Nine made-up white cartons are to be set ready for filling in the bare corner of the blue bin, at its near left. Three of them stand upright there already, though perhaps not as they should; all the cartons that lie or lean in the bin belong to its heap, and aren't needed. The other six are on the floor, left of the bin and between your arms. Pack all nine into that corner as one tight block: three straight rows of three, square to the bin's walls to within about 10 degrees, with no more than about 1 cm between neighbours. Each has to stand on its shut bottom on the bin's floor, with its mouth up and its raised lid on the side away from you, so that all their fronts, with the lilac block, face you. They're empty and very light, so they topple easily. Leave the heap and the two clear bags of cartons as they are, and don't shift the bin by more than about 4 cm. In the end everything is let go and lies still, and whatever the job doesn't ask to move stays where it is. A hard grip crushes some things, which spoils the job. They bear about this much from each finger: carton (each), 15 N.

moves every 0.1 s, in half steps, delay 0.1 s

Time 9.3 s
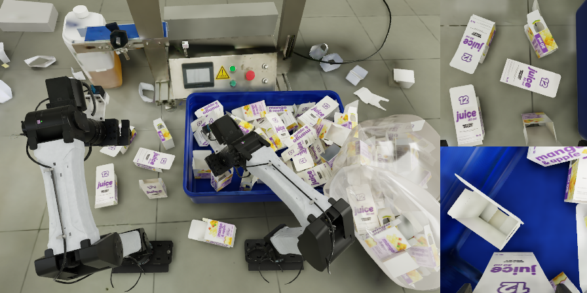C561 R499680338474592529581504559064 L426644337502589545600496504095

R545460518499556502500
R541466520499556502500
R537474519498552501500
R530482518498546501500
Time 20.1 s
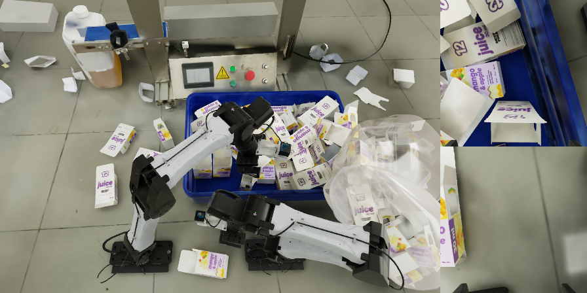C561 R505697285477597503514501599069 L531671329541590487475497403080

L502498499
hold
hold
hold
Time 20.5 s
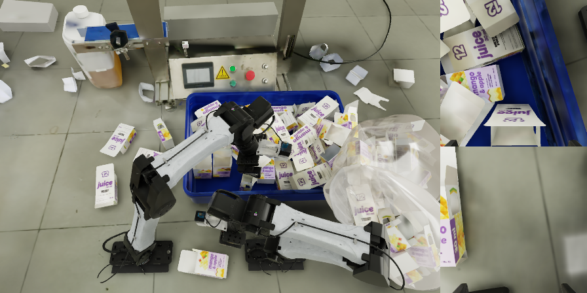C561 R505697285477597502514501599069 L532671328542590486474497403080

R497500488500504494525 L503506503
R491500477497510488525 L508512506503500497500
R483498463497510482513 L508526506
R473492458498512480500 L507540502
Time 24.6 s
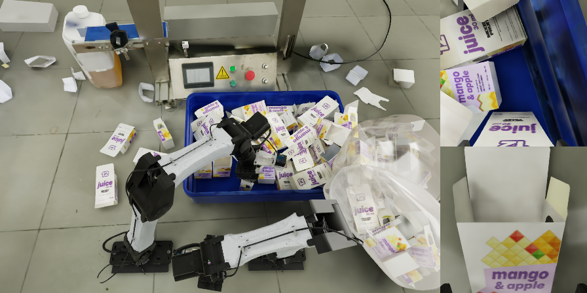C561 R495709262498600500513500599094 L532686328541590486474497404064

R493534498 L500472515501466502500
R496522499 L499464517502460501500
R498512499 L497456520504452499500
R500510500 L496450524506448498500
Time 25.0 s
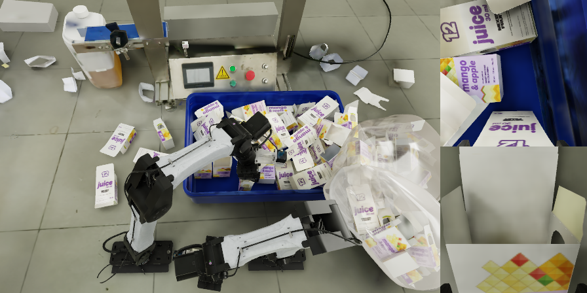C561 R494713261495600500513501599094 L531684329540591491488496401064

R504510501 L496452524506444498500
R506510500 L494460524504442499500
R507510502 L496466524504442499500
R504506501 L495466526505442496500
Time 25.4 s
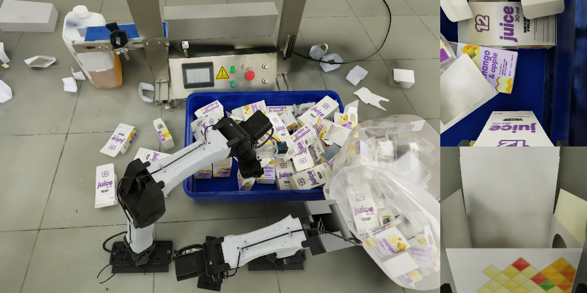C561 R494714261495600500513501599094 L530679330539592503512498401064

L495468526507442496500
L496470528507442496500
L493476527507442496500
L491482527506442498500
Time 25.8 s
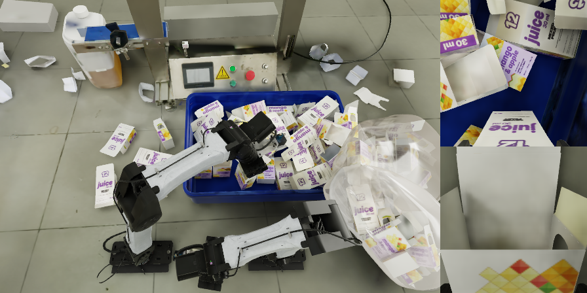C561 R494714261495600500513501599094 L530676332536592514537500407064

L491484527508440498500
L491484526508440498500
L489484526508440498500
L489484526508440498500
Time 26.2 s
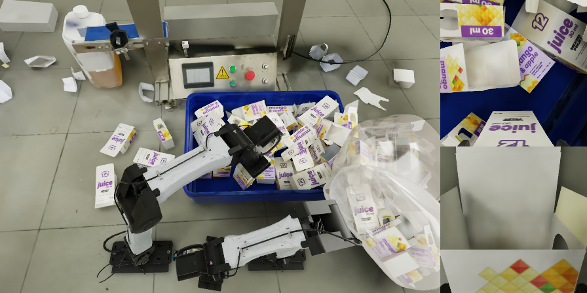C561 R494714261495600500513501599094 L529676333530592524560502420064

L487486527508440498500
L486488525506440500500
L486494523505440503500
L484502523505440505500
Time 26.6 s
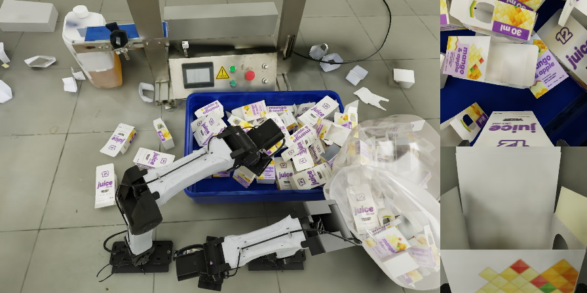C561 R494714261495600500513501599094 L528673334524591534578502438064

L483510521504440507500
L478512519504442507500
L478508519504442507500
L478506517504440507500
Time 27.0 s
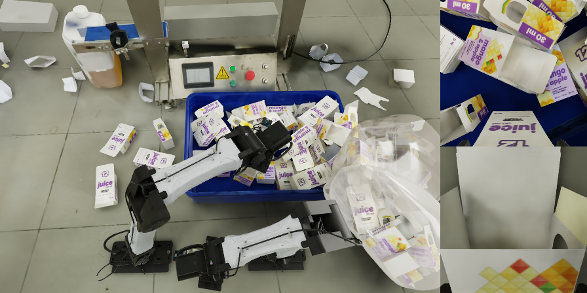C561 R494714261495600500513501599094 L527673335514591539592503460064

L480506516505442509500
L479508514505442509500
L479510512503450512500
L479510512503454512500
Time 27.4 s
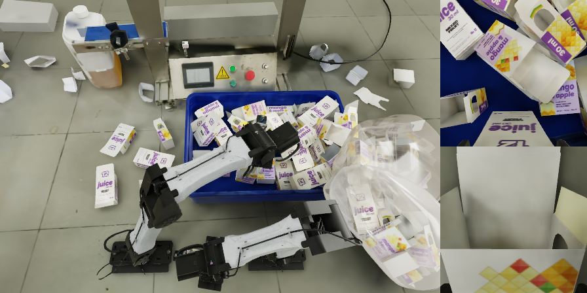C561 R494714261495600500513501599094 L528672337504591542599503484064

L485510513505464509500
L489510512505472509500
L490510509505482509500
L493508510505488509500
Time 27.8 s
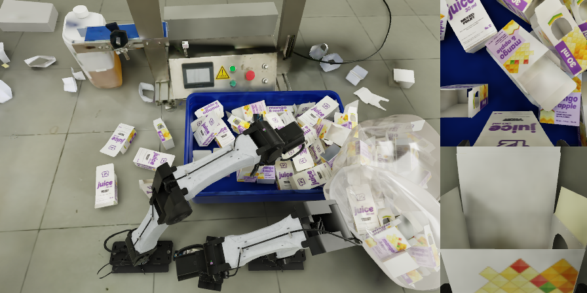C561 R494714261495600500513501599094 L528672338497591542600503500064

L490510509503492510500
L490510509503494510500
L490510509503496510500
L492512509505496509500
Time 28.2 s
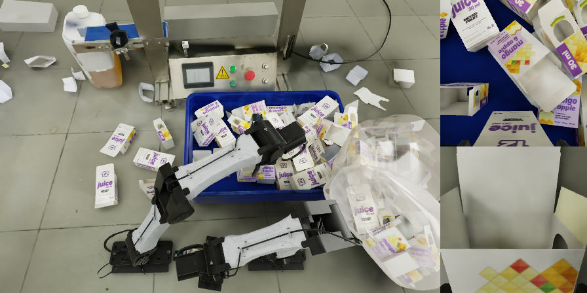C561 R494714261495600500513501599094 L528672338496591542600504503064

L494510508504496507500
L495506505504498505500
L497502503
hold
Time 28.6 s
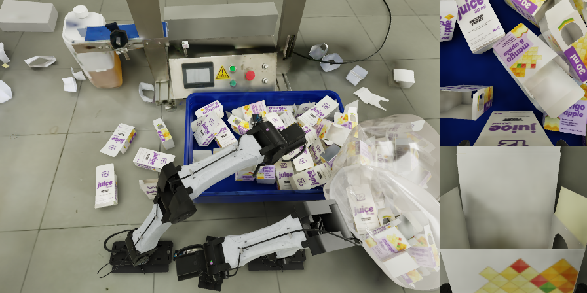C561 R494714261495600500513501599094 L527674339492590543600507504064

hold
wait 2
L507504504
L513506511497502497500
L509522524
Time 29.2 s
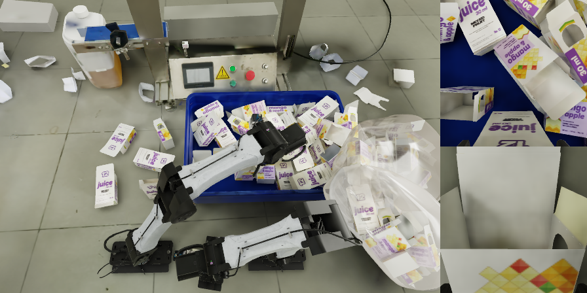C561 R494714261495600500513501599094 L527674339492589544600507505064

L501534531499502496500
L498532528
L490532530
L493514527500502494500
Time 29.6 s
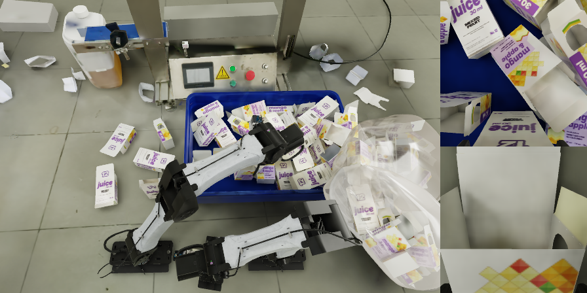C561 R494714261495600500513501599094 L527679342490589544599509504064

L492512523500502494500
L493502519500502492500
L494500516500502492500
L494496516500502492500
